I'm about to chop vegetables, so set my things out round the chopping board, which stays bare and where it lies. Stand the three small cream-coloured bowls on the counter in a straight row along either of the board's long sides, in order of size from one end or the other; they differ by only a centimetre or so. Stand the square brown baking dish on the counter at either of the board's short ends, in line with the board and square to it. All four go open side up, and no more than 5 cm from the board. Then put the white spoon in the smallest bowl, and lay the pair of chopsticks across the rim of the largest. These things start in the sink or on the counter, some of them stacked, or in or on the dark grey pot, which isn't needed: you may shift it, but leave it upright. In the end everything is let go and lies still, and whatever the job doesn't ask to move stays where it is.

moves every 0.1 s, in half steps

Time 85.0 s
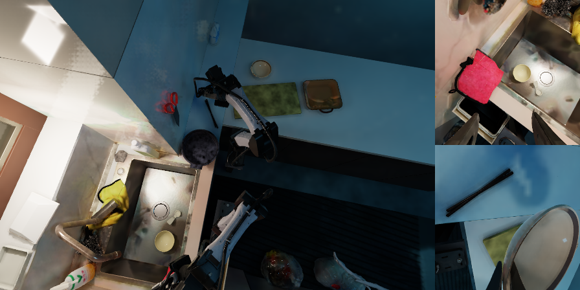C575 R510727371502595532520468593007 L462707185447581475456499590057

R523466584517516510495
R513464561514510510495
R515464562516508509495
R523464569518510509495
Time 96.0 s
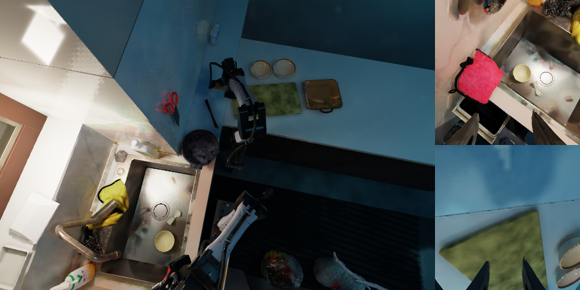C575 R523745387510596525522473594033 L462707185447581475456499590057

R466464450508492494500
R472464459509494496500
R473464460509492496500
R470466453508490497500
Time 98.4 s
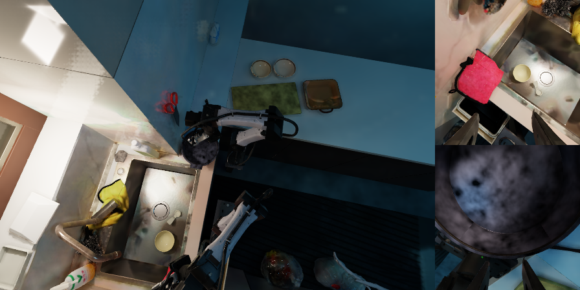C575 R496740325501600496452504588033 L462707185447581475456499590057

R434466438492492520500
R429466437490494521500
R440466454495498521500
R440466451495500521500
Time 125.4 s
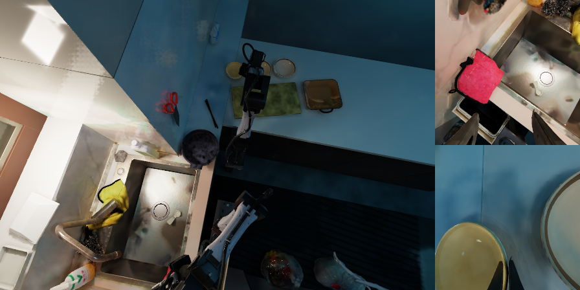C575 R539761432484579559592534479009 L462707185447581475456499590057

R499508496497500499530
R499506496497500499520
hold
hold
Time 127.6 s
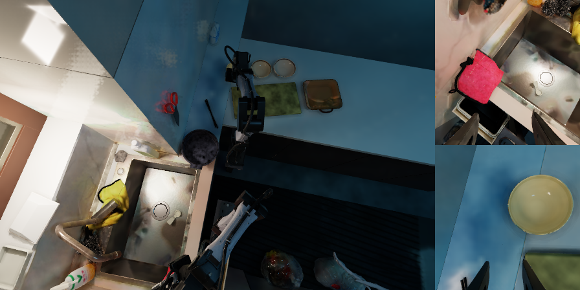C575 R517743410476582552597526504033 L462707185447581475456499590057

R457476454503478486500
R457482444500476486500
R447482432497472485500
R459478450502478489500
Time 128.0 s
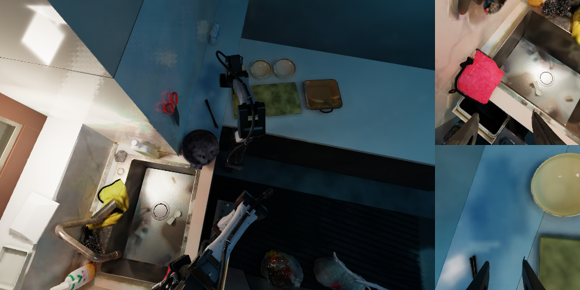C575 R510743402475585546597522513033 L462707185447581475456499590057

R464478450502478489500
R463484438499474488500
R457484425498470487500
R469482451503478491500
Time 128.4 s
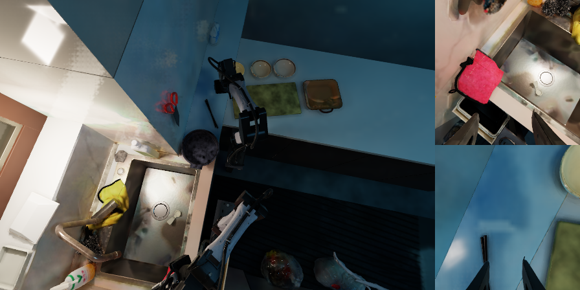C575 R503742391473589538595518525033 L462707185447581475456499590057

R472482449503478491500
R473486436500474490500
R467486423499470488500
R469482422500468490505
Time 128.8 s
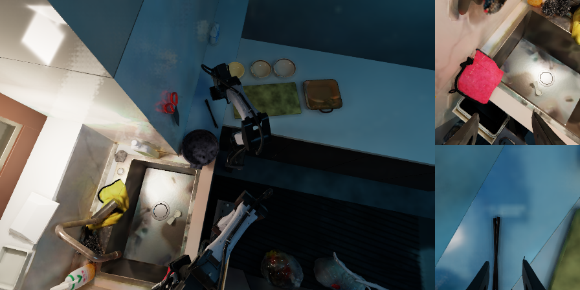C575 R498742380472591530592516536035 L462707185447581475456499590057

R472484420499468491505
R477486426500470493500
R480486424500468493500
R484486419499466491500
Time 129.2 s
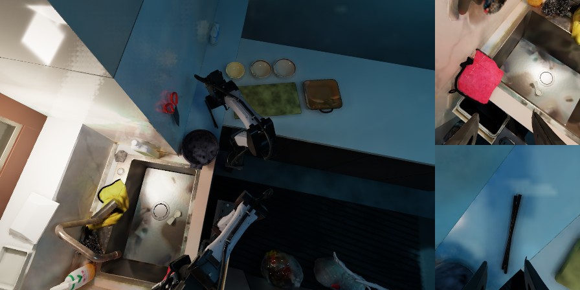C575 R494741367472594520585515550038 L462707185447581475456499590057

R488486426500470493500
R491486426499470496500
R495488421497468495500
R496488430498470497500
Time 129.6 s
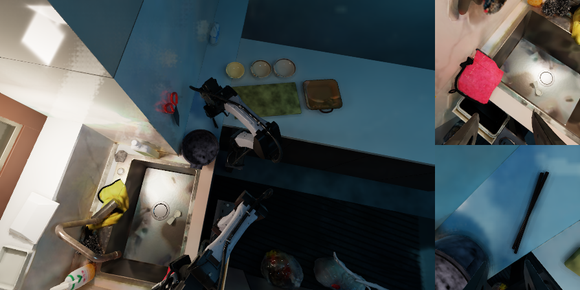C575 R493740354473596512577514562038 L462707185447581475456499590057

R498488429498468497500
R501488420495466496500
R502488431496470498500
R504486432494470499505
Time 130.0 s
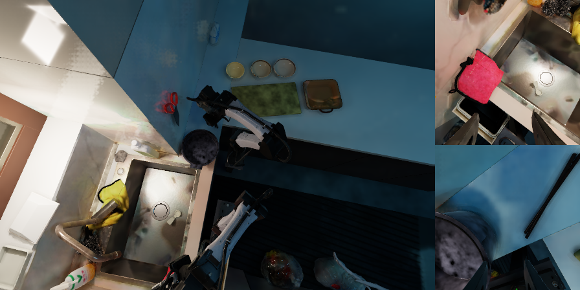C575 R494739343476597503567514573039 L462707185447581475456499590057

R508486422492466498505
R504486435493470500500
R502482436492470503500
R504482427488466501500
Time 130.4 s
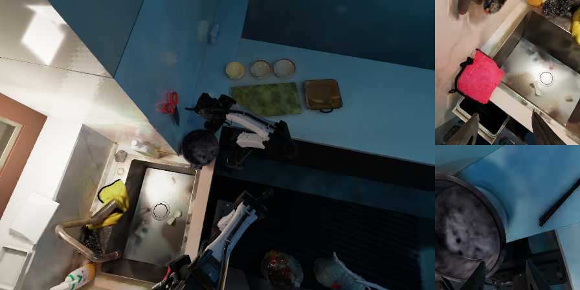C575 R495738334480598495557516581042 L462707185447581475456499590057

R504478420486460500500
R502474421484460501500
R497470425484460501500
R494468427484460501500
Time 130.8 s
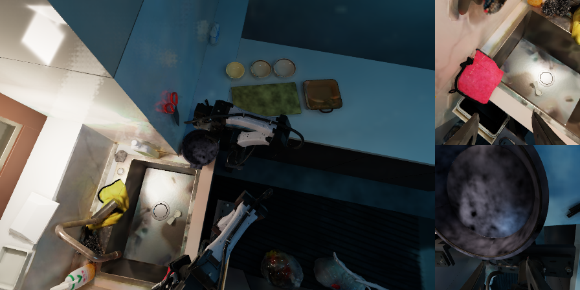C575 R498737320489598482535521591042 L462707185447581475456499590057

R489466430484462501500
R487468431484462501500
R482468430486462500505
R478468428486462500505
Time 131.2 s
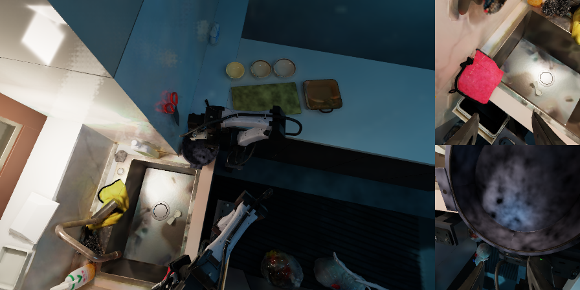C575 R497736312498596474518526595044 L462707185447581475456499590057

R467468426487462502500
R457470425485464503500
R447474422486466505500
R439476421488466508500
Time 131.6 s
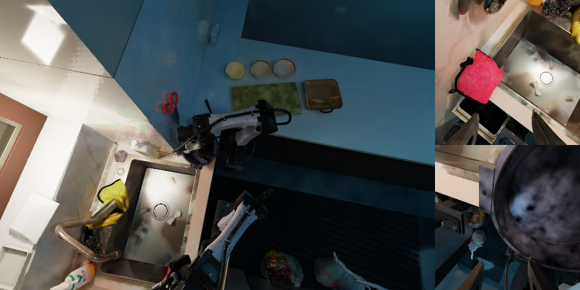C575 R491735300510595469497531595046 L462707185447581475456499590057

R453478438491476508500
R451482439492478510500
R446482435492478513500
R450482440493480512500
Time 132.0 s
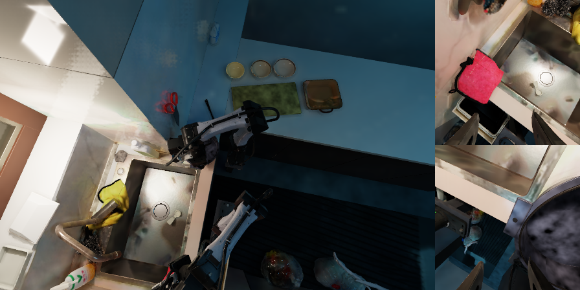C575 R483736291513594469485533593046 L462707185447581475456499590057

R451488439495480511505
R445490433495480513505
R447492439495482513500
R450496440497482514500
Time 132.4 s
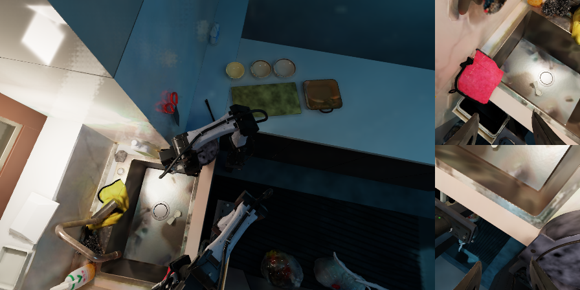C575 R477738284514594469476533591050 L462707185447581475456499590057

R446500435498482516500
R450500440498482516500
R449508443502484513500
R445512440503482515500
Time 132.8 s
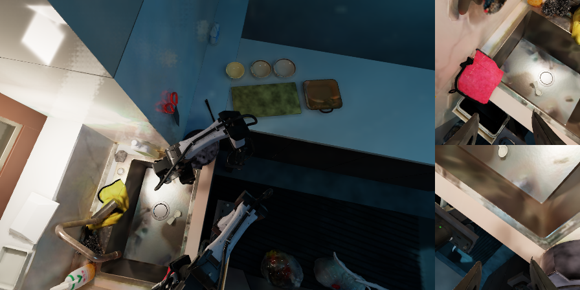C575 R469742274513595471467532589050 L462707185447581475456499590057

R447510444501484516500
R450516444503484515500
R448518441502482518500
R451518442502482518500
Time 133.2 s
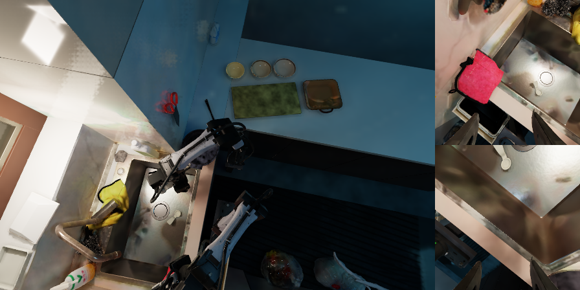C575 R463747267512596473461529587050 L462707185447581475456499590057

R455524444504480517500
R450524440503480519500
R451522442503480519500
R452526440503480519500
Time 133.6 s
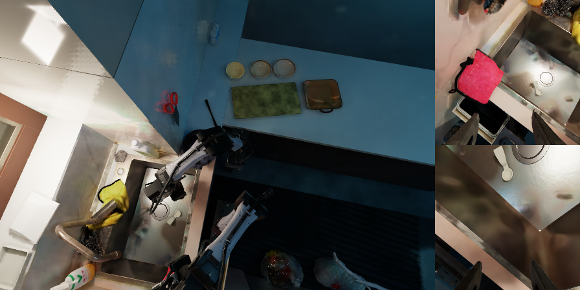C575 R457755259510597477453525585050 L462707185447581475456499590057

R450530437502480521500
R452526440502480521500
R457530440503480519500
R455532437502480521500
